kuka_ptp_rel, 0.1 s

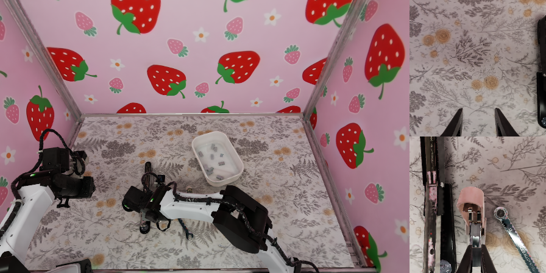R joints 67 122 90 -42 19 64, 232 102 50, 40 12 -91, 3 -99 -12, 12. L joints 10 69 53 -50 3 9, 270 343 142, 41 0 -91, 1 -100 0, 39. Camera -121 -59 885, 64 0 -77, -1 -100 0

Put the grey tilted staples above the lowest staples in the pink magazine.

R: PTP_REL {A1 0.00, A2 -0.04, A3 -0.11, A4 0.08, A5 -0.04, A6 0.00}
R: GRIP(7.9)
L: GRIP(39.5)
